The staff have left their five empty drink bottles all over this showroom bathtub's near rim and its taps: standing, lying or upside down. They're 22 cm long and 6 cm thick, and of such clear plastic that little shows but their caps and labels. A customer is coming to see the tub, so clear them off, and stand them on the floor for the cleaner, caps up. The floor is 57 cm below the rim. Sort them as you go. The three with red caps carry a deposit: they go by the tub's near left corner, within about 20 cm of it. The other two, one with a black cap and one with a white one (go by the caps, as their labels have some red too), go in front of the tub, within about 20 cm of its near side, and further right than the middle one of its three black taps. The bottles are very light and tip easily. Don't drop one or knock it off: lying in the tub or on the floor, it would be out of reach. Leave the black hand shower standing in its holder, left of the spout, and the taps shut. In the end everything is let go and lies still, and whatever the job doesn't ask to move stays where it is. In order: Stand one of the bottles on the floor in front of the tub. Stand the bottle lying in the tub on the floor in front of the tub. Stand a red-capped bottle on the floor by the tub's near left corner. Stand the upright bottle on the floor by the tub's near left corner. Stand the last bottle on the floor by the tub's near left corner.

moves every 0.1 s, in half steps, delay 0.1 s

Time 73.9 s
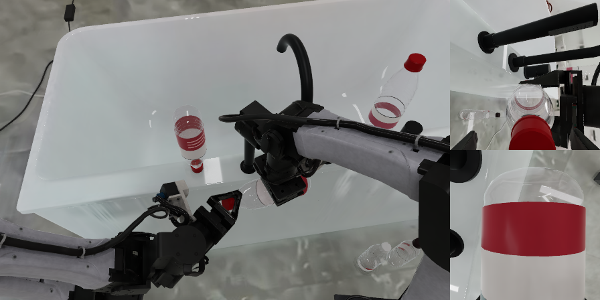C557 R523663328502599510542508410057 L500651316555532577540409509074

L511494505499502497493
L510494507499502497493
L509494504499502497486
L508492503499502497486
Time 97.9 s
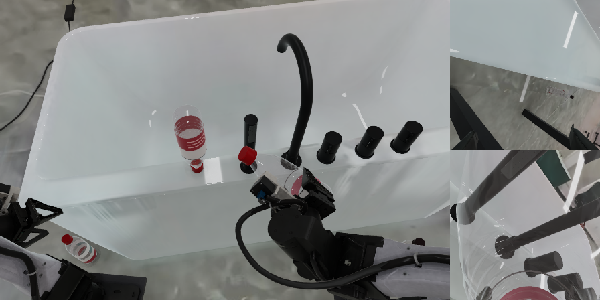C557 R533648325499531595561425525059 L395677318550574544564434539073

R474522492495494489490 L563472514492494483500
R472522491495494489490 L563472514492492483500
R470526491493494486490 L573472513490492479500
R462532491490492483490 L589466515490494476500
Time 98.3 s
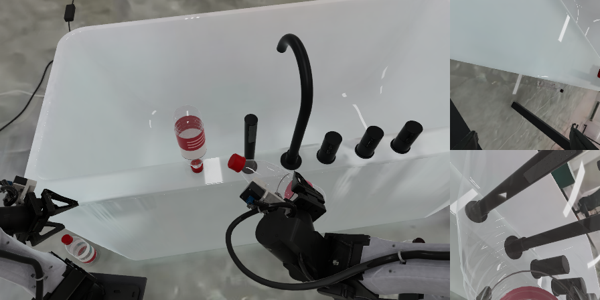C557 R528651324497535594555422531059 L408673320556573539559431542073

R473526494493494488490 L564474512492492480500
R471526493493494488490 L565474511491490477500
R470528491493492486490 L574470509491490474500
R464530492491490484490 L589464512489492473500
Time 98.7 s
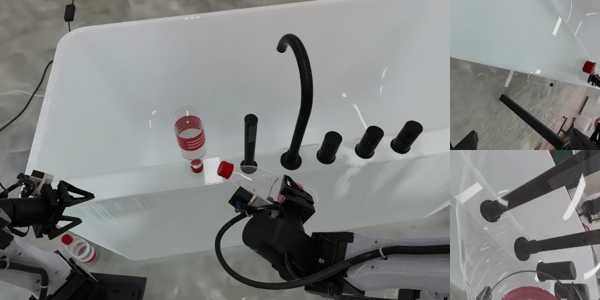C557 R524654324496539592549420536059 L419669322561570537554429546073

R474526492493492486490 L564472509491492477500
R474526492492492483490 L565472508491490474500
R470530494492492480490 L573472506489492473500
R465534495492490480490 L589464507489494471500
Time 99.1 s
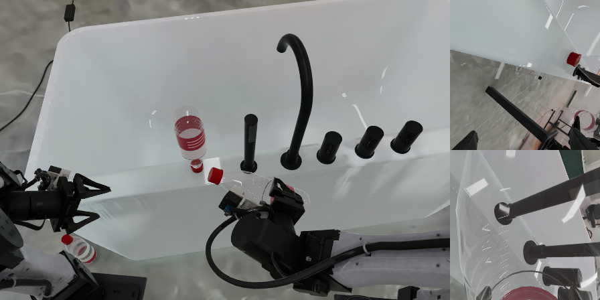C557 R521656324495543590544420540059 L428665323567566534548427548073

R475528495494492484490 L560472507491492477500
R472530495491492482490 L562470506487492472500
R465532498490490479490 L570470504486494471500
R460534499489490480490 L575468503487496469500
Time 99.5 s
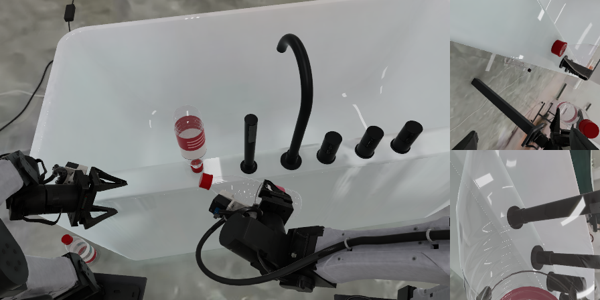C557 R516659324495547588537419545059 L439661325572561532542424550073

R461536500489492480490 L570466499485496468500
R463534501489494480490 L563470497483496469500
R466532504491494484490 L557474495482498473500
R472528503493496486490 L548478494484498477500
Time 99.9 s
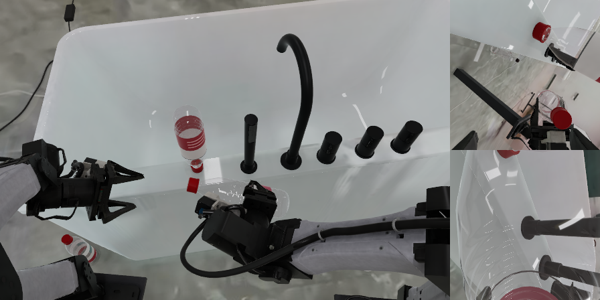C557 R509662325495553585529419552059 L450656326580553529534422552073

R483526500495496487490 L533484494486498481500
R486524503495498489490 L529486493487498484500
R489524502495500489490 L526490494488500485500
R491522503495500489490 L524488492490500486500
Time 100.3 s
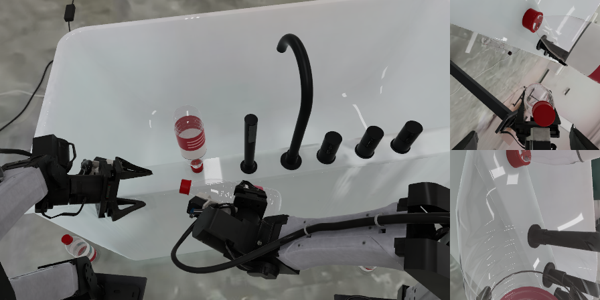C557 R506663326495555583526420554059 L454654326582550527530422555073

R491524503497502491490 L523490491492500487500
R492522504497502491490 L523490491493502488500
R492524504497502491490 L523490491492502487500
R496522502497502493490 L519494494493502488500
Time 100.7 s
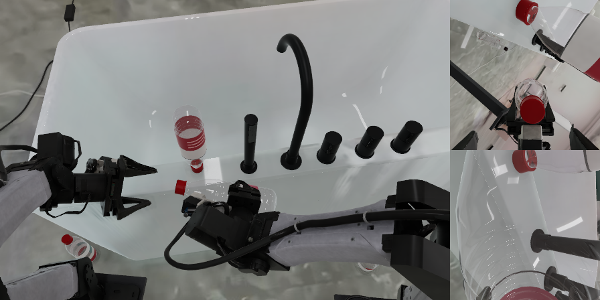C557 R504664326496557582524421556059 L457653326584547525527422556073

R499520502497502493490 L513496492494500491500
R504520501499504494490 L508498491496500492500
R504520501499504494490 L507498493496502495500
R506520502500504493490 L507500493496502495500
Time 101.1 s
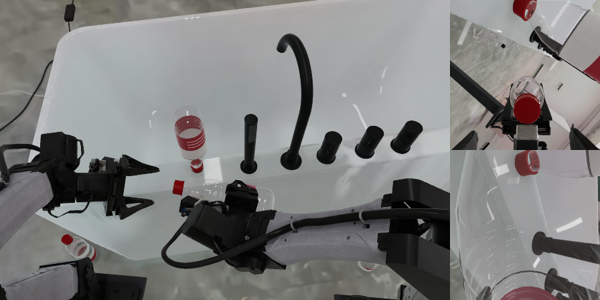C557 R503664326496557582523421557059 L459652326585546525525422557073

R506520502500504493490 L506500495
R506514502 L503500495
R504506501 L502500497
hold
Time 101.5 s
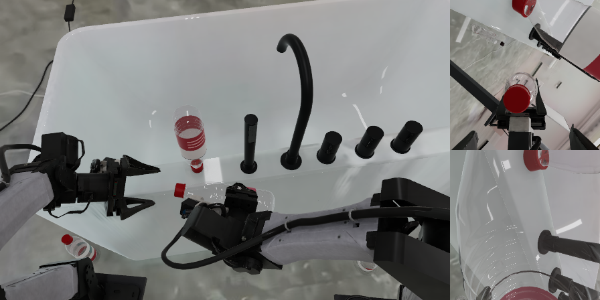C557 R504667326498559581522421557059 L459652326586545524524422558073

R502498501
R502498501
hold
hold
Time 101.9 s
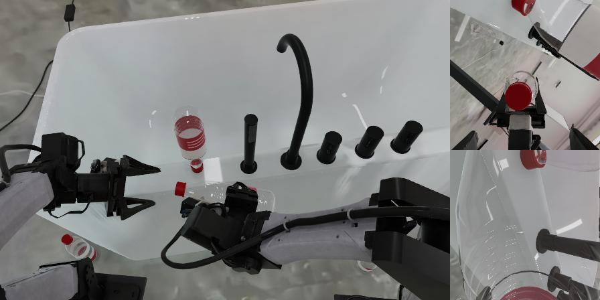C557 R504667327499558582522420556059 L459652325586544524524422558073

hold
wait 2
L512508501
L522514503
L534518504497498498500
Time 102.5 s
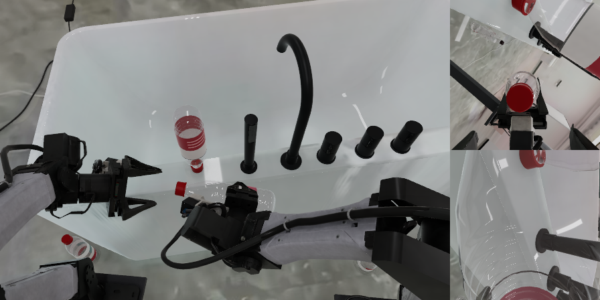C557 R504667327500557582522420556059 L461653326587544523525421556073

L535520505494496498500
L535522505488494499500
L529522507487492501500
L520520509486490503500
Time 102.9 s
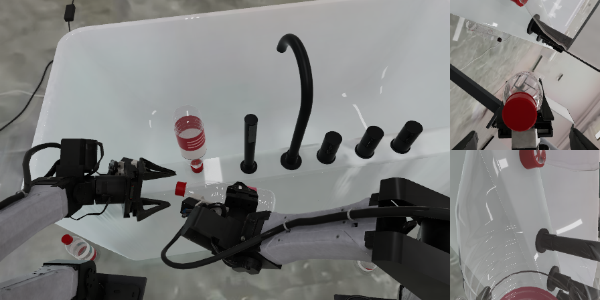C557 R504667327500557582522420556059 L468655326589541522525418552073

L515520510486488503500
L512518511491490503500
L511516512491490503500
L508514513492490504500
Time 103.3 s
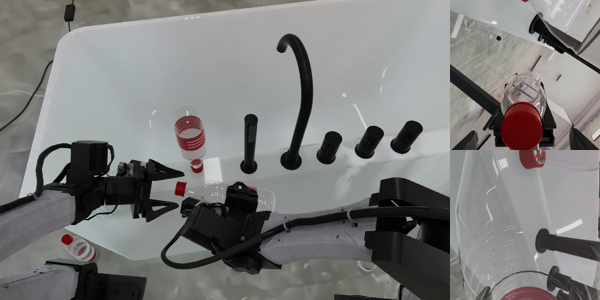C557 R504667327500557582522420556059 L472657326589541521524420555073

L508512513494492505500
L508512513497492505500
L505510513498492503500
L502510511498492503500
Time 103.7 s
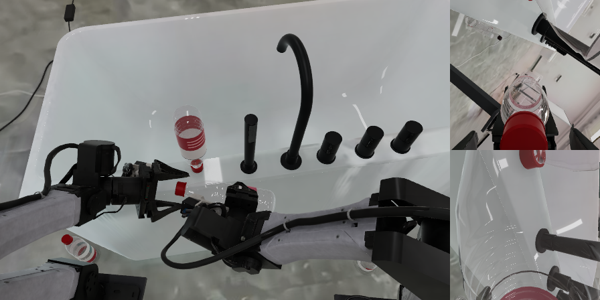C557 R504667327500557582522420556059 L474659326589541521524421557073

L499508512497492505500
L498506511499492504500
L497502512499494504493
L497502512501494503493
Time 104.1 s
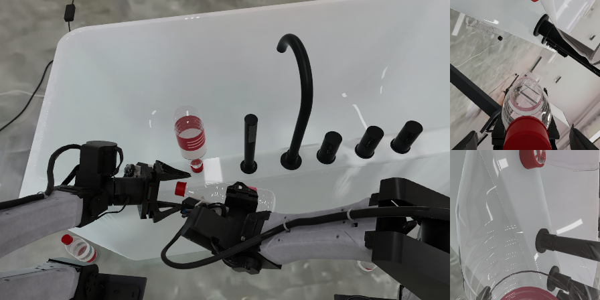C557 R504667327500557582522420556060 L474659327588542521523422558072

L497502512502494504486
L498500511502494504486
L497500508502496501486
L498496506502498501486
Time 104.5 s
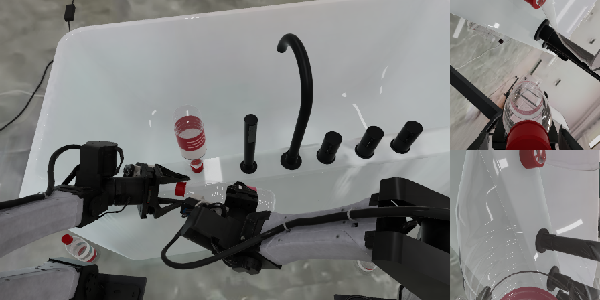C557 R504667327500557582522420556060 L474660327587543522523423559053

L501496503503500499486
L499496502502500501486
L499498502500500500486
L499496502501500498486
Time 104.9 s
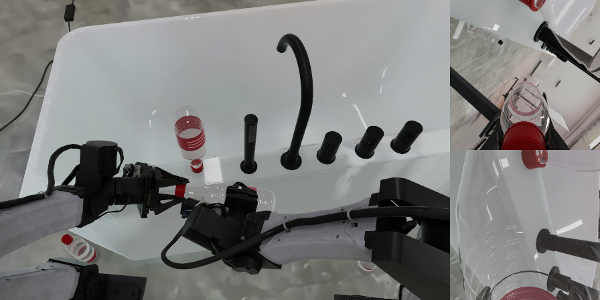C557 R504667327499558582521420557060 L474660328587543523523422559039

L499496502501500498493
L499496502500500500493
L500496500500500500493
L502496501
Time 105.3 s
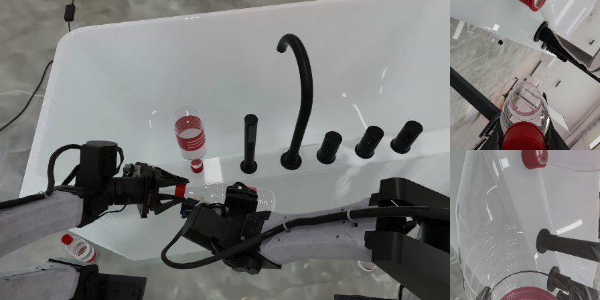C557 R504667327499558581521421557060 L474660328587544523523423559039

L501496503
hold
L501496503
hold
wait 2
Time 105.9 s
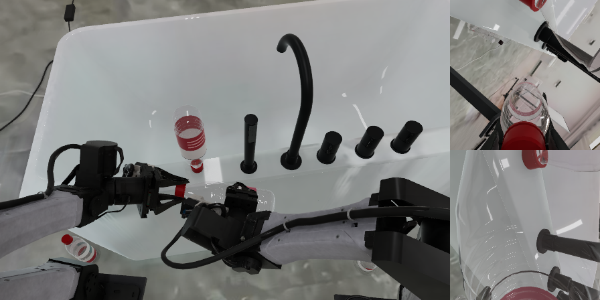C557 R504667327499558581521420557060 L474660328587544523524423559039

hold
R500500500502500501533
R500500500502500501533
R500502500499500502519
R501504498
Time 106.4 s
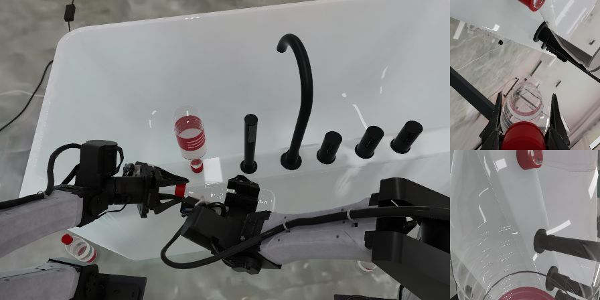C557 R504666327500556583523420555091 L474660328587544523524423559039

R499506497
R499506497
R499494480
R499484466
R497466444
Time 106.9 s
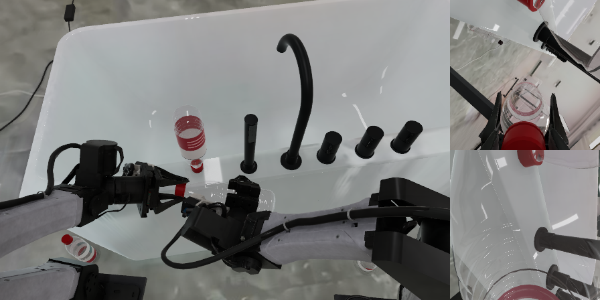C557 R506667325502558581520420557091 L474660328587544523523423559039

R487442433502498508500
R483432447506500516500
R473426462506506533500
R473426469504512544500
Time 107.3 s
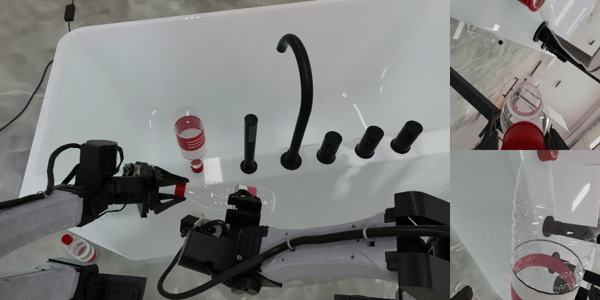C557 R505663316501560580517421559091 L474660328587544523523423559039

R466432482501514552500 L497504498503498507490
R463436494500514558500 L491510496503496514490
R466446504496512555500 L480520494506494526490
R467452506496510553500 L471526493510494536490
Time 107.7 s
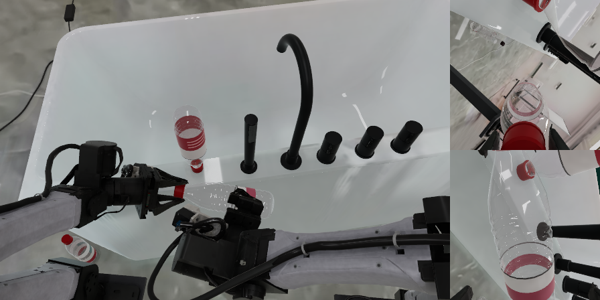C557 R500655314491558581541428556091 L473661326584548523526425561039

R471456507496508545500 L456534487515500546490
R478460511495508540500 L444540483516506552490
R483464515495506535500 L432542483517518550490
R483464515496506534500 L423540482517524546490
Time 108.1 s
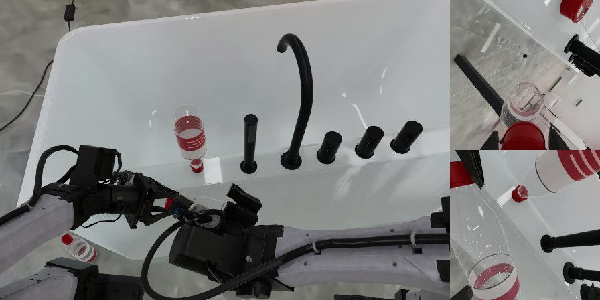C557 R495651315483556581557439554091 L465666320572566520542435563039

R490470508496504524500 L444526493519522532490
R493474507497502519500 L446522495517526521490
R490470510497502522500 L440520493512528515490
R489466517499504526500 L425520493510528514490
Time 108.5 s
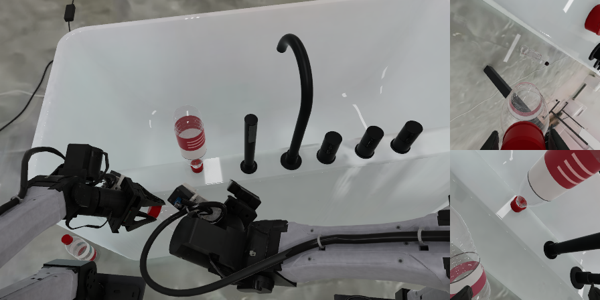C557 R494650317480555581564445554091 L455669319564575516555440559039

R489468517499504526500 L423514496517530511490
R492472516499504523500 L419510498520530509490
R494474515498504521500 L417512497519528511490
R497476512498502518500 L431514494517526511490
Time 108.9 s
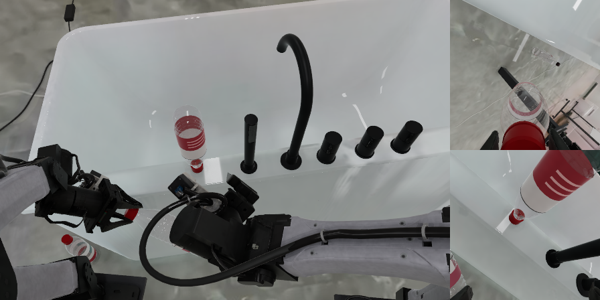C557 R492647319477553582570451552091 L443670319563577515559441555039

R495476511498502518500 L430516489517524511490
R494474513498502518500 L425516483512522511490
R494474513499502519500 L420518479510520510490
R493472514499502519500 L417520480513518509490
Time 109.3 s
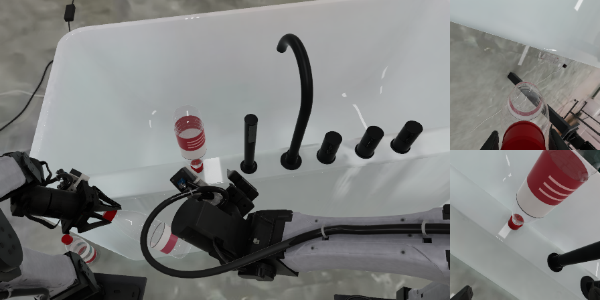C557 R491647321475552582574456551091 L430671318560578517564440549039

R493474514500502517500 L418522475514514507490
R494476515499502516500 L419522474515512506490
R497478512500502514500 L442518475512512503490
R495478511500502514500 L444520476514510505490
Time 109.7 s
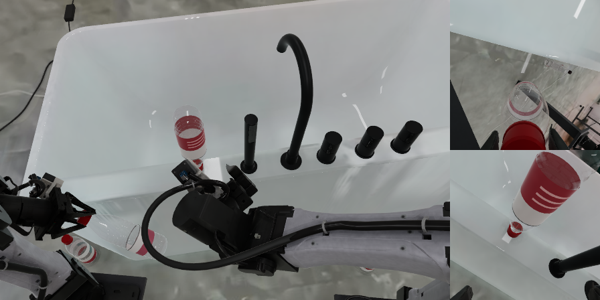C557 R490645324473550582578461549091 L414674317557579523566439544039

R494478513499502516500 L440524474515504503490
R493478514499502516500 L430528472518500502490
R494480513500502514500 L448524477515502503490
R492480512500500514500 L448530477515502506490
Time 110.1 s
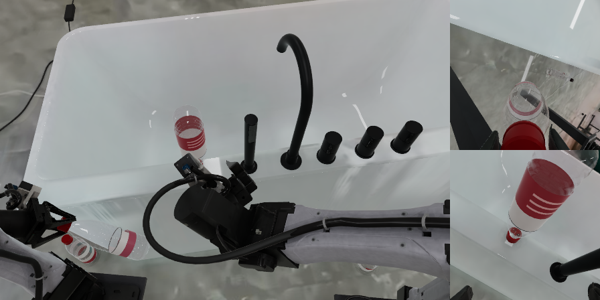C557 R490644325472549583581465547091 L404676314555578531565437543039

R492482512500500514500 L445536475516500508490
R493484514498502513500 L436542469516496508490
R495486511498500511500 L455534474512500508490
R492486512498500513500 L459540472508502510490
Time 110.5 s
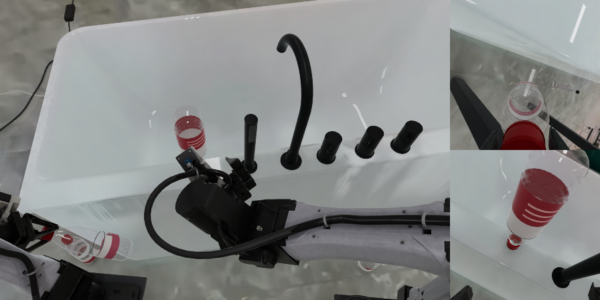C557 R489643327471547584583469546091 L392681311548578541566437541039

R489484512499500516500 L457548471507502512490
R491486513499502516500 L450558464505500513490
R493490510499500512500 L467546470503502509490
R492490512498500511500 L476552472500506510490
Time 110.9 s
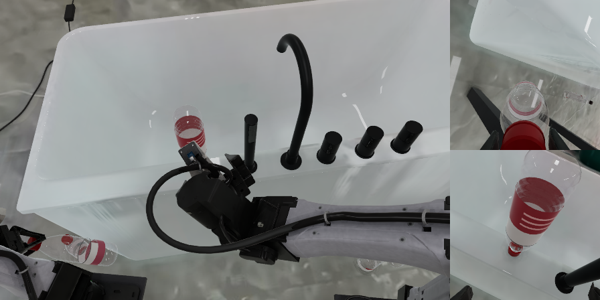C557 R488641329469545584586475545091 L382687307539580546571442541039

R492492512498500511500 L475564473498508513490
R493492514498500513500 L471578468495506514490
R491492513499500512500 L486562471496506507490
R492496512499500509500 L495566472496508507490
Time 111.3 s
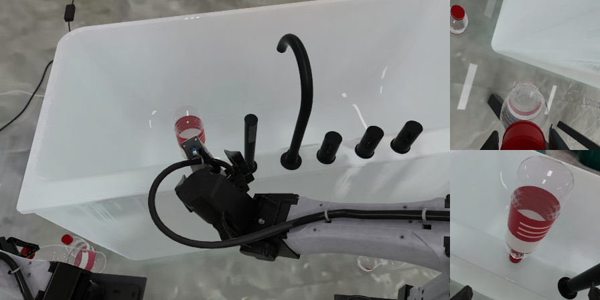C557 R487639331468542585588479544091 L375697304531583546577449540038

R492498512499500509500 L497576476496510509490
R491498513498500511500 L501590474493510510490
R492500512497500508500 L516572477494508501490
R490500510496500509500 L525574481493508500490
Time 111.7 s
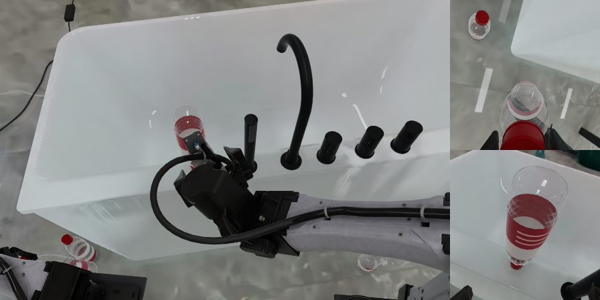C557 R487639332467541585589483542091 L369708302523587544583459538038

R488496514498500511500 L525582485494510505490
R487494515498500513500 L529596486494512505490
R488494514499498512500 L545578487493510496490
R489492512499498512500 L541576494493510500490
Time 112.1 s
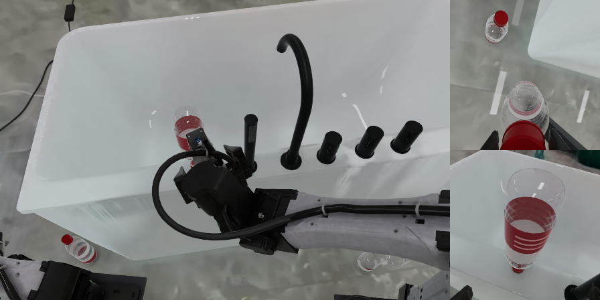C557 R486638334466539586590489541091 L365721301515589542587468536038

R489494512498498511500 L528580502494512508490
R489498512498500511500 L528590509493512510490
R490498510499500509500 L544574506493512500490
R490498510499498509500 L541570511493510500490
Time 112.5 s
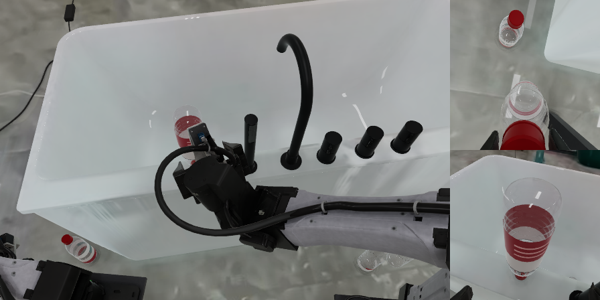C557 R485637336465537586591493540091 L361731302506591541592479533038

R489496512499498509500 L524574519494508508490
R491498513498498506500 L516584526497508512490
R490500510498498506500 L526568515495506504490
R489496509498498506500 L529570515495504504490
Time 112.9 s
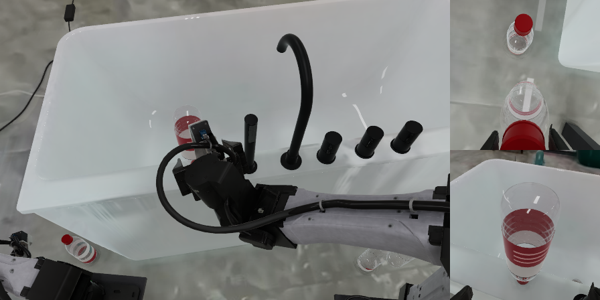C557 R485637337464536586592496540091 L359742307498591541595489528038

R489494509500498507500 L521576519497504508490
R489492509500498507500 L522590525498504511490
R492494509500498507500 L535570512
R493494507 L540572501493502496490
